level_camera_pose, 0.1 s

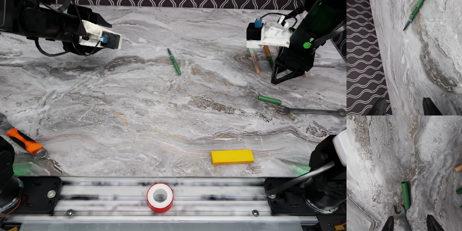R 257 394 458, -17 98 13, 40 -5 91, 37. L -162 368 559, 54 56 63, -21 81 -54, 43. Camera 489, 2 77 64, 100 -3 0
R564599365483598513540495591037 L459592390554556563479581446043

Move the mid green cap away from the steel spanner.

R566605361485599505533501594038 L459592390554556563479581446044
